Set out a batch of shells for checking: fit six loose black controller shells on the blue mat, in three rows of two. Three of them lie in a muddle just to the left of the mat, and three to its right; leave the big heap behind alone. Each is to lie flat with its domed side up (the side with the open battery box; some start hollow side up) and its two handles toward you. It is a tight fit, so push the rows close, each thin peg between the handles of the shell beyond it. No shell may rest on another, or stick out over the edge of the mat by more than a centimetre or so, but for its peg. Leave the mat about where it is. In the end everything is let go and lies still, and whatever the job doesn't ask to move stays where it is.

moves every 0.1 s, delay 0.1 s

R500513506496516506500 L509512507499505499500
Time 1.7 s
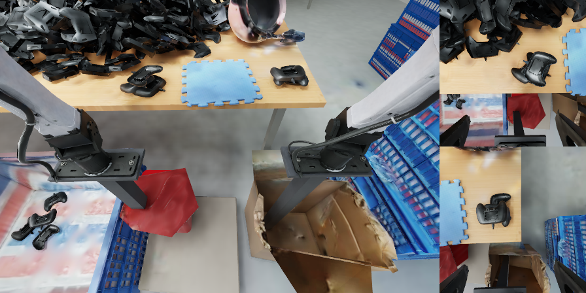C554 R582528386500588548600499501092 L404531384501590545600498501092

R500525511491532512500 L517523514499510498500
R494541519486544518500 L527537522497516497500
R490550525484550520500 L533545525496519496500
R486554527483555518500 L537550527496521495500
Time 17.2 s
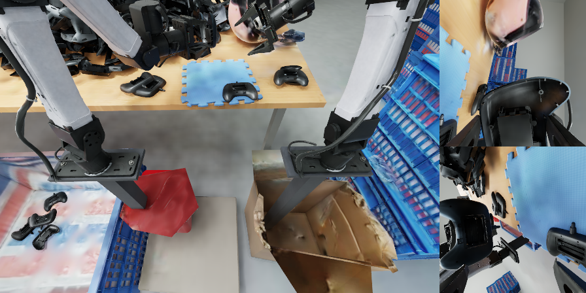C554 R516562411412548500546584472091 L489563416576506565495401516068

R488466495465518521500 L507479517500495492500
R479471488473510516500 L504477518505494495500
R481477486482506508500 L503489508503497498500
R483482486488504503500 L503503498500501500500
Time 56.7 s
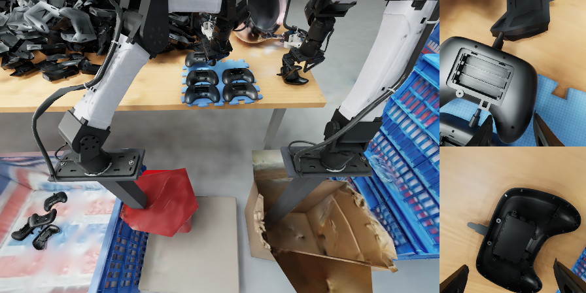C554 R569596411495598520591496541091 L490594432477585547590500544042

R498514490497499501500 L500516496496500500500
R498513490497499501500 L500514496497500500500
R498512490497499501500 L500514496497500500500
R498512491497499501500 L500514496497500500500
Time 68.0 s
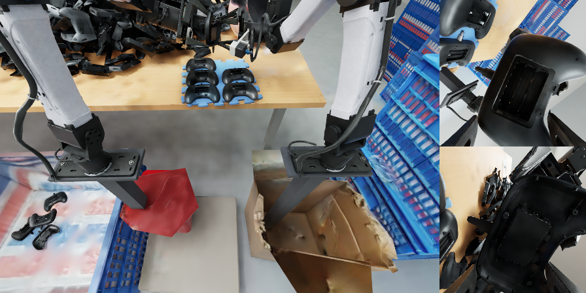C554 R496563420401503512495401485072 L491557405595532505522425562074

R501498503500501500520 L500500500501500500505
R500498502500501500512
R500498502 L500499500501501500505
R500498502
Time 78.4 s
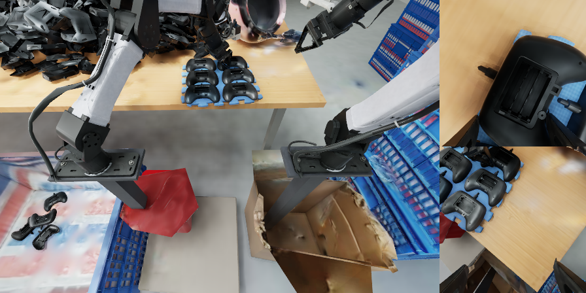C554 R561560391463583542575500566091 L503599439538589524553500415071

L500495501500500499520
L500495501501500499511
L500495502
L499495501
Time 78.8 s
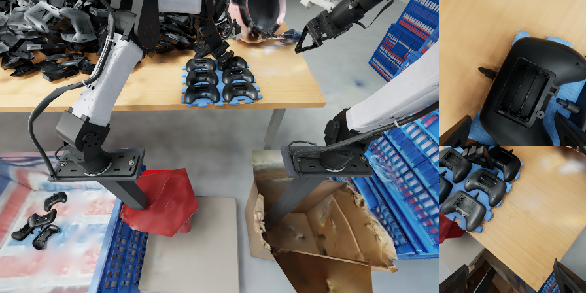C554 R561560391463583542575500566091 L503599439539589524552500415089

L499494501
L500485503502500499500
L500476505504499498500
L499454505506499496500
L498432503508500495500
L489421497508499494500
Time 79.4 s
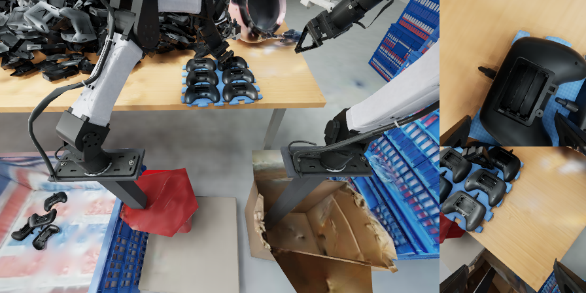C554 R561560391463583542575500566091 L502596437539589523553499415089

L481417493509498493500
L472427477507499494500
L466443467505499496500
L460456458503499497500
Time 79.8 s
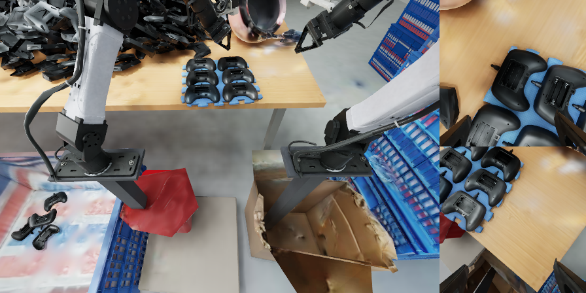C554 R561560391463583542575500566091 L497573430544585529553502415089

L458460453502500497500
L456462449502500497500
L456462448502501497500
L461466454502501498500
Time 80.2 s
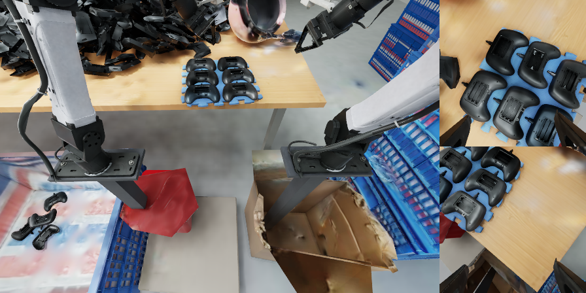C554 R561560391463583542575500566091 L483562412546583530554500416089

L465472460
L475483474502500499500
L483491484
L486494491
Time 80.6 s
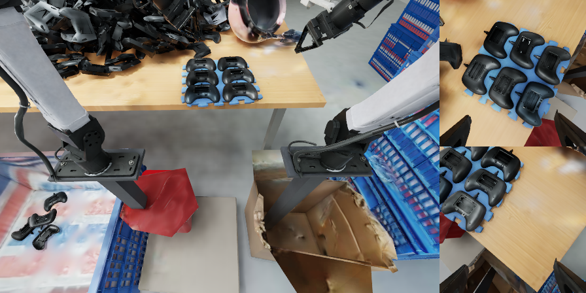C554 R561560391463583542575500566091 L475554401548582531554500416089

L485493494500499501500
L493501497500501501500
L504508500499503501500
L505510501499503502500
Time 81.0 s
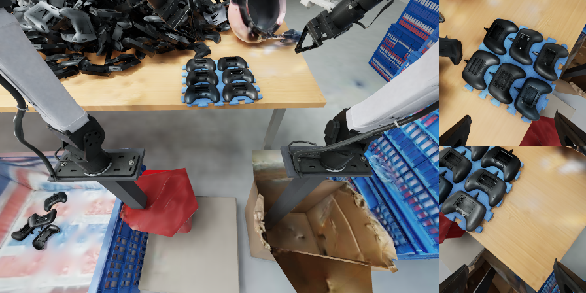C554 R561560391463583542575500566091 L473554400548582531554500416089

L503508502
L502508502
L501508503
L500507503
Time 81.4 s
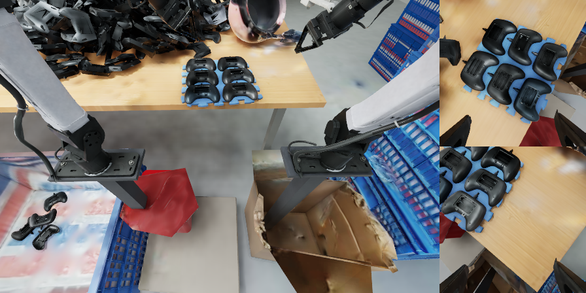C554 R561560391463583542575500566091 L474554399548582530554499416089

L500507503
L500507503
L500507503
L500507503
L500506503
L500502502
hold
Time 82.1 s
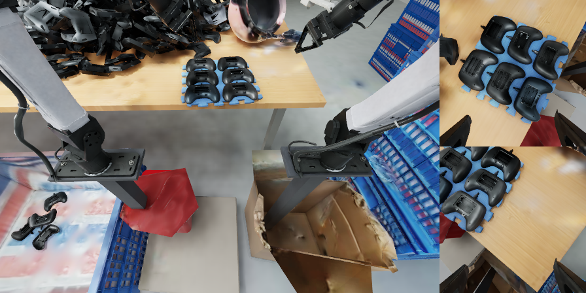C554 R561560391463583542575500566091 L474556400548583529553499415089

hold
hold
hold
hold
hold
hold
hold
L500498501
L500498501
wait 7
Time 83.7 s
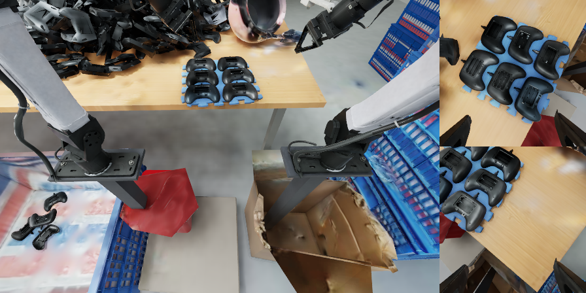C554 R561560391463583542575500566091 L474556400547583529553500415089

hold
hold
hold
hold
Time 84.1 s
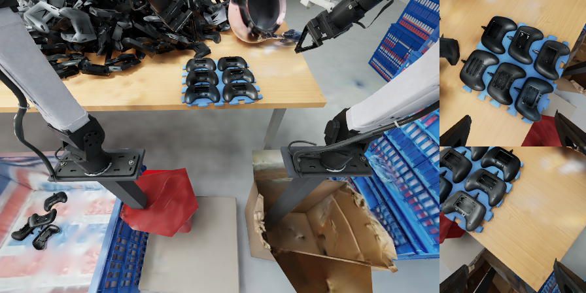C554 R561560391463583542575500566091 L474556400547583529553500415089

hold
hold
hold
hold
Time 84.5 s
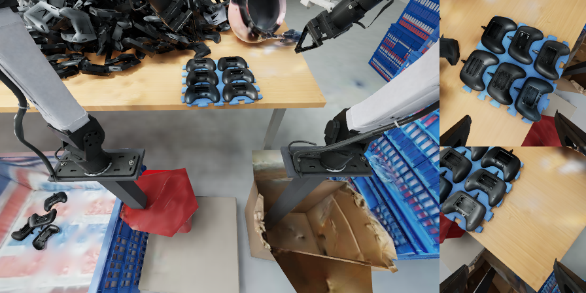C554 R561560391463583542575500566091 L474556400547583529553500415089

done
